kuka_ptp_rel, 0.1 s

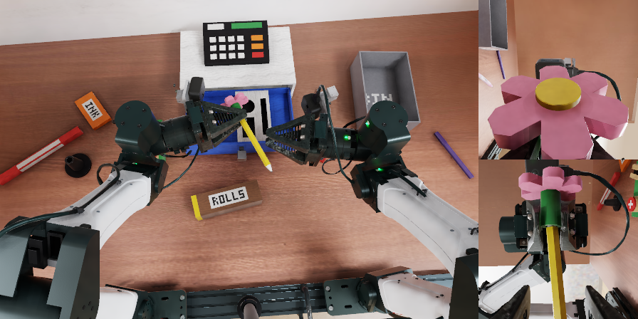R joints 7 82 33 42 -71 84, 294 -47 251, 19 98 -5, -1 -5 -100, 36. L joints -14 94 41 54 63 -90, 339 13 253, 23 -97 1, 0 1 100, 18. Camera 72 30 786, 32 -2 -95, -7 -100 0

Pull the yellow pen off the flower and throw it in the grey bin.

R: PTP_REL {A1 0.04, A2 -0.07, A3 -0.06, A4 -0.19, A5 0.05, A6 -0.03}
R: GRIP(35.1)
L: GRIP(0.0)
